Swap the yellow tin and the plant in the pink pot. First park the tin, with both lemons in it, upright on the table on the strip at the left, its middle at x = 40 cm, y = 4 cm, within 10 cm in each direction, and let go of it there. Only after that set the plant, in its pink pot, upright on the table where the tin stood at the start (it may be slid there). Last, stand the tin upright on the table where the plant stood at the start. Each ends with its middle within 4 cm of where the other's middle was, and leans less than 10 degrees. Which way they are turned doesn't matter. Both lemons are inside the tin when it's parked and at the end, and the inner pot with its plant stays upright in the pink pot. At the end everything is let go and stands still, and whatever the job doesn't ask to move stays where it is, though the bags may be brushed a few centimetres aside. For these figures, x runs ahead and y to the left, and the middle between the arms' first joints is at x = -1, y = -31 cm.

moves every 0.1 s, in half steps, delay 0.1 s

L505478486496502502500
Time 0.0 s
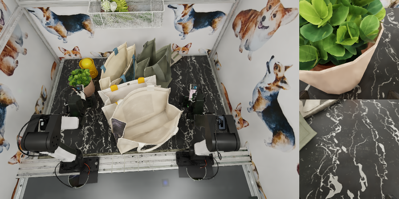C561 R566718380502549587600503497091 L405713377490541590599504509091

L509456468492504501500
L517416456486506501460
L524396452480508501460
L530394475466512502460
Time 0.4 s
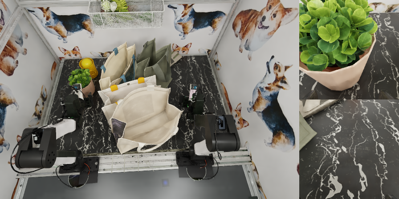C561 R566718380502549587600503497091 L406702374490541591600504509062

L531404495452516506468
L529434528441518506478
L529458549438520507494
L522504557442516505500
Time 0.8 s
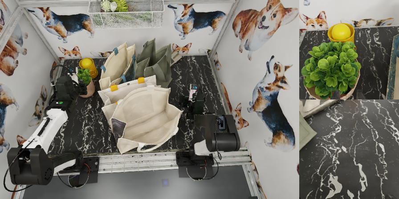C561 R566718380502549587600503497091 L410677380494549587600507503020

L516530554452514503500
L512536553463512502500
L509524538475510502500
L509508548483510501500
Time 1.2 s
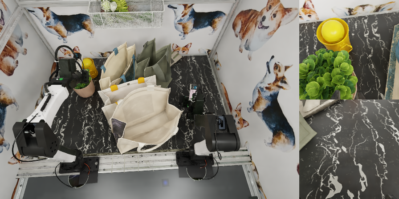C561 R566718380502549587600503497091 L411679392498567574600508496020

L506502556486510501500
L506500578487510502500
L505504558489508501500
L502516552486508501500
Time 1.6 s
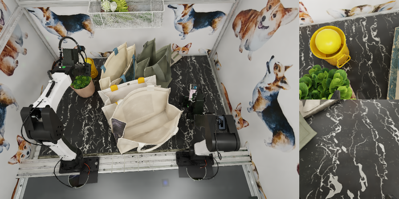C561 R566718380502549587600503497091 L413680404500571570599508492020

L499520555486508501500
L497520572486508501500
L495522554489506501500
L492532536489506501500
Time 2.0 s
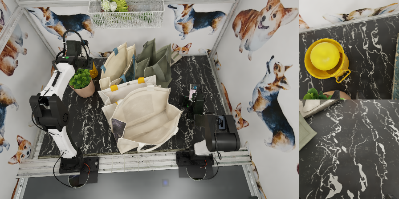C561 R566718380502549587600503497091 L413682415501574567599508489020

L492532525492504501500
L492526530
L492524530
L493520526
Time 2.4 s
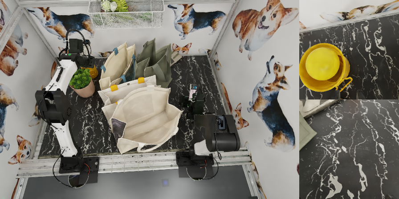C561 R566718380502549587600503497091 L412688420501577564599509488020

L494510519
L494506516
L494506516
L493508517
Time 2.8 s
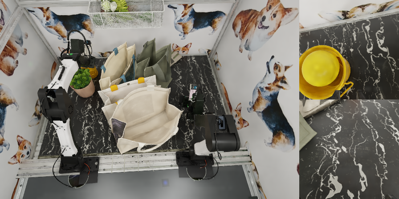C561 R566718380502549587600503497091 L412690422501578563599509488020

L493512520
L493512520
L494506519
L494500516
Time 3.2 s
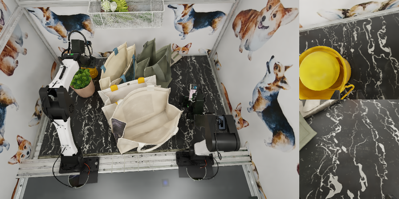C561 R566718380502549587600503497091 L411693423501578562599508488020

L495494514
L495492514
L497492513
L496494510
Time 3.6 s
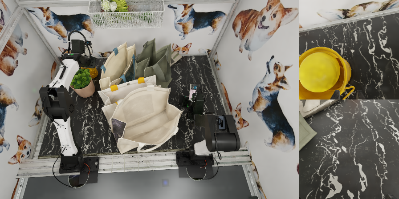C561 R566718380502549587600503497091 L411693424501578563599508488020

L496498507
L499500504
hold
hold
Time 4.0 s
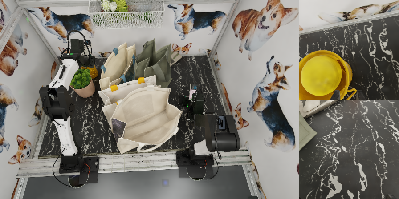C561 R566718380502549587600503497091 L410693425502577563599508487020

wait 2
L499498501
L496498504
L497514513
L495534517
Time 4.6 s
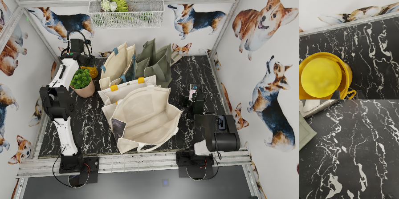C561 R566718380502549587600503497091 L411692426502577564599508487020

L497550519
L498552517
L498542514
L499526510
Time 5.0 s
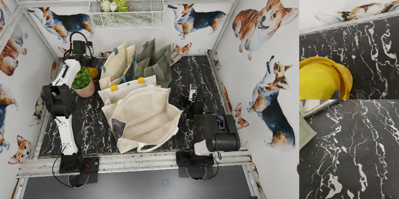C561 R566718380502549587600503497091 L410699429502577563599508487020

L499522507
L499524504
L499528504
L500534503
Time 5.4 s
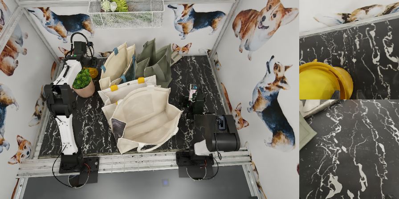C561 R566718380502549587600503497091 L410701431502576565599508487020

L501532501
L500530500
L501528501
L501524499
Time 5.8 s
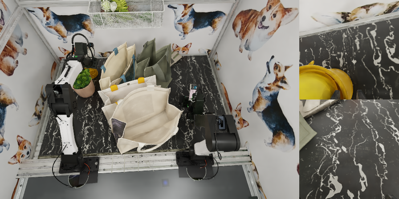C561 R566718380502549587600503497091 L410703432502576565599508487020

L501522496
L500520494
L500520494
L500520494
L500520494
L501520493
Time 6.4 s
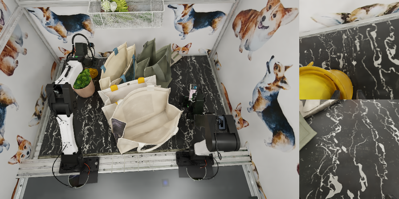C561 R566718380502549587600503497091 L410704433503576565599508487020

L501520493
L499520492
L501518490494500500500
L501518490493500499500
